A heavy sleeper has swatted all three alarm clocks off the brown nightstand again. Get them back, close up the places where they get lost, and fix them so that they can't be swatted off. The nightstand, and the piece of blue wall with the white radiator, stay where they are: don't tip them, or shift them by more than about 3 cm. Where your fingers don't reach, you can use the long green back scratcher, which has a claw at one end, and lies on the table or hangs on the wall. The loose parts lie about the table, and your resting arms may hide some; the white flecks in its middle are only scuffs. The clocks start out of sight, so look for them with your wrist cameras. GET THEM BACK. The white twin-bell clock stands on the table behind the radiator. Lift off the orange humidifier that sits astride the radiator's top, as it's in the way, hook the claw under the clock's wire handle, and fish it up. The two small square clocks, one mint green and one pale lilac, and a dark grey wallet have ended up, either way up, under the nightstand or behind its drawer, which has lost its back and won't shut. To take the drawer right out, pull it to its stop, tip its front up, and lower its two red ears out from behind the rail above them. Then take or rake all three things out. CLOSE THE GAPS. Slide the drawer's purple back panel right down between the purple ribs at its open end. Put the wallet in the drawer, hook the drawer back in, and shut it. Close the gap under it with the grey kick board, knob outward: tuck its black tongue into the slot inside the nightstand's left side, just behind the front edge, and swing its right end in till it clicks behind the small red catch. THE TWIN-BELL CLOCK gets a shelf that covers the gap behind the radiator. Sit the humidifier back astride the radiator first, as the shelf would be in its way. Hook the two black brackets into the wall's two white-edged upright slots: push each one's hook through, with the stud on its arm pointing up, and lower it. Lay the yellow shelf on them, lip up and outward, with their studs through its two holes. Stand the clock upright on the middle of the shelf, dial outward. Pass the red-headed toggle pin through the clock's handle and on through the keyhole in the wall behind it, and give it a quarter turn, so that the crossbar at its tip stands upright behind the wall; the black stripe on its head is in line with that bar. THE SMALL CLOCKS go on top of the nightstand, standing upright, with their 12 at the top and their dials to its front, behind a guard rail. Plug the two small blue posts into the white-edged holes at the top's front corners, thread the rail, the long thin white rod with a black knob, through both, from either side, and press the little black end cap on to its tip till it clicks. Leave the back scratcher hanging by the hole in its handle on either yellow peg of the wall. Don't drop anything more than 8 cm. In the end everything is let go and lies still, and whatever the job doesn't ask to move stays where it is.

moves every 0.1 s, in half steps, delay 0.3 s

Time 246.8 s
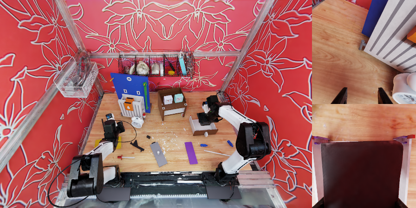C549 R584696374499596528600499506074 L428695371492552585594475524039

R500502496 L425532476486494520500
R500502496 L441530479488496516500
L452526480490498513500
L460518481493498510500
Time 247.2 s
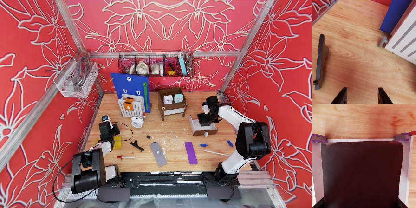C549 R584697373500596527600499505074 L418700368484556581594485529039

L460516481494496508500
L466516482492496507500
L471514486493496506500
L475512488496496505500
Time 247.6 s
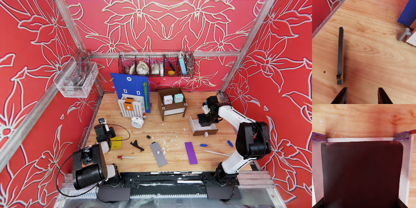C549 R584697373500596527600499505074 L410704364478560577594493532039

L478512490496496503500
L478510490
L480508491497496501500
L480506491496496503500
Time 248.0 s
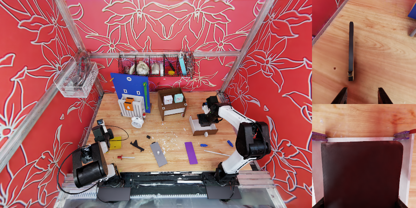C549 R584697373500596527600499505074 L406706362475562574594497534039

L486506493
L487504494
L489504495
L491502496
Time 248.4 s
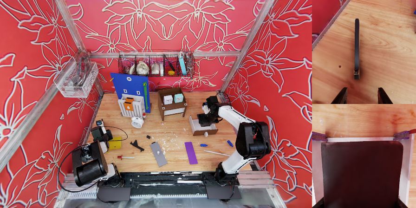C549 R584697373500596527600499505074 L404708361474563573594499535039

L493502497
L493502497
L495502497
L496502498
